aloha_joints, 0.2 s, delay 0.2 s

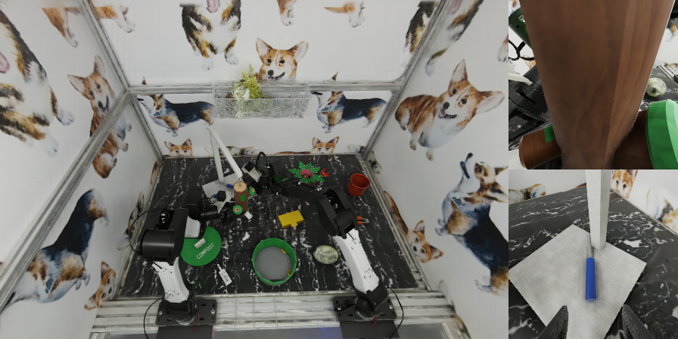R joints 31 140 105 2 -29 -17, 503 102 82, 36 80 -47, 91 -42 -2, 49. L joints -4 106 35 57 73 13, 339 119 134, 23 -97 -6, -97 -23 0, 51. Camera -129 70 893, 66 -1 -75, -2 -100 -1
[-0.072, 1.857, 0.612, 0.998, 1.267, 0.230, 0.53, 0.546, 2.437, 1.833, 0.028, -0.512, -0.289, 0.52]

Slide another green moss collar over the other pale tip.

[-0.072, 1.857, 0.612, 0.998, 1.267, 0.230, 0.44, 0.569, 2.520, 1.918, -0.003, -0.487, -0.319, 0.53]
